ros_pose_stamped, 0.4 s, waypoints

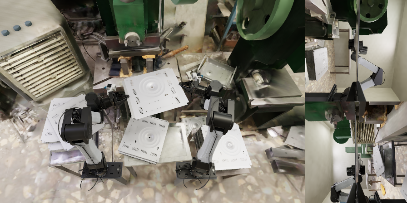R 438 -178 182, 34 94 2, -2 3 -100, 2. L 353 125 178, 33 -94 1, 1 1 100, 2. Camera -136 -17 966, 51 0 -86, 1 -100 0
right_pose: {position: {x: 0.4377, y: -0.1778, z: 0.1824}, orientation: {x: -0.688, y: 0.133, z: -0.113, w: 0.705}}
right_gripper: {position: 0.0024}
left_pose: {position: {x: 0.3531, y: 0.1251, z: 0.1784}, orientation: {x: 0.693, y: 0.125, z: 0.113, w: 0.701}}
left_gripper: {position: 0.0022}

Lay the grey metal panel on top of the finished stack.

right_pose: {position: {x: 0.4350, y: -0.1731, z: 0.1840}, orientation: {x: -0.691, y: 0.121, z: -0.109, w: 0.705}}
right_gripper: {position: 0.0000}
left_pose: {position: {x: 0.3541, y: 0.1246, z: 0.1760}, orientation: {x: 0.692, y: 0.131, z: 0.111, w: 0.701}}
left_gripper: {position: 0.0473}
